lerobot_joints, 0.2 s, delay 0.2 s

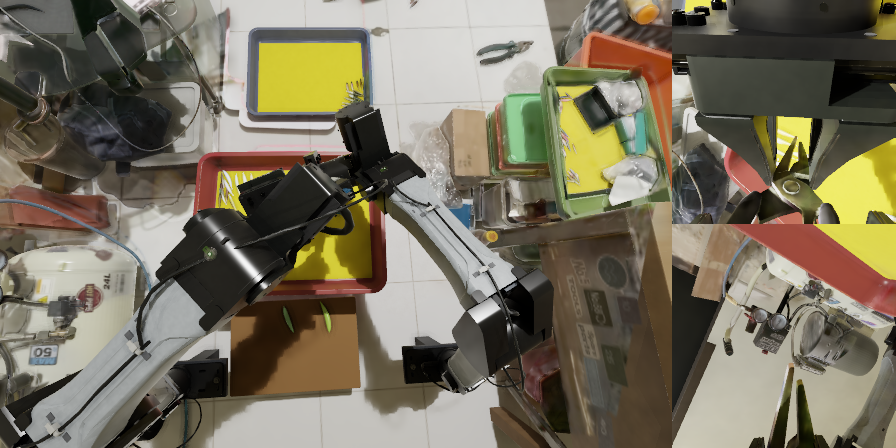R joints 26 119 94 -21 -72 107, 366 43 400, -22 95 -22, -83 -30 -46, 23. L joints -48 114 125 -82 -26 26, 342 37 445, 53 7 -85, -79 -33 -52, 71. Camera 218 -35 912, 17 -4 -98, -5 -100 3
{"right_j1.pos": 25.9, "right_j2.pos": 119.0, "right_j3.pos": 94.1, "right_j4.pos": -21.1, "right_j5.pos": -72.2, "right_j6.pos": 107.0, "right_grip.pos": 25, "left_j1.pos": -48.1, "left_j2.pos": 114.0, "left_j3.pos": 125.2, "left_j4.pos": -81.7, "left_j5.pos": -25.7, "left_j6.pos": 26.2, "left_grip.pos": 77}

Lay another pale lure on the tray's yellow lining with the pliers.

{"right_j1.pos": 25.9, "right_j2.pos": 119.0, "right_j3.pos": 94.1, "right_j4.pos": -21.1, "right_j5.pos": -72.2, "right_j6.pos": 107.0, "right_grip.pos": 19, "left_j1.pos": -47.9, "left_j2.pos": 113.4, "left_j3.pos": 124.1, "left_j4.pos": -81.2, "left_j5.pos": -26.0, "left_j6.pos": 26.0, "left_grip.pos": 79}
